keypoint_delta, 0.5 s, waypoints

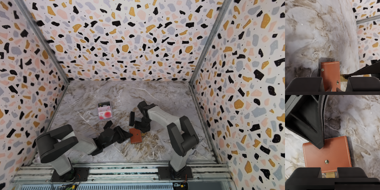R 31 836 365, -37 92 -12, -1 13 99, 4. L -58 837 336, 67 41 62, 47 -88 6, 9. Camera 870, 2 77 64, 100 -2 0

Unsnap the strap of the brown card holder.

R515502533465475481475485467 L493480500495511501493509499
